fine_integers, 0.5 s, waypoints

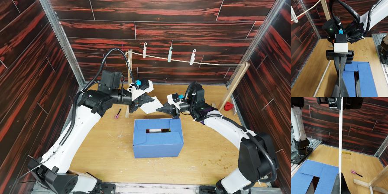R 306 4 295, -13 99 -9, 98 14 17, 1. L 282 41 397, 21 -90 -37, -97 -16 -16, 1. Camera -101 53 893, 63 2 -78, 3 -100 0
30556,422,29462,-10744,-14563,-11911,85,28249,4067,39710,15890,-15084,12326,79

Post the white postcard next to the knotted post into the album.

30420,505,29459,-10741,-14578,-11892,2426,28257,3981,39947,15803,-15129,12425,0
